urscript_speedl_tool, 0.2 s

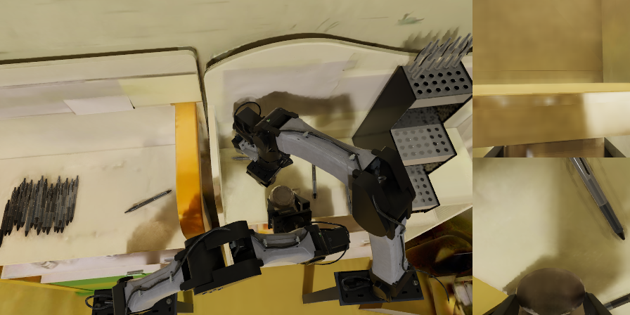R 79 810 341, 3 100 -1, 65 -1 76, 56. L 120 855 283, -22 46 86, -97 -1 -24, 69. Camera 876, -1 90 44, 100 1 0

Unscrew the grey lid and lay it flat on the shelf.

speedl(in_tool([-0.001, 0.000, 0.066, 0.02, -0.01, 0.22]), a=5) # right
rq_move(116) # right
speedl(in_tool([0.002, 0.001, 0.000, 0.00, 0.01, 0.00]), a=5) # left
rq_move(177) # left
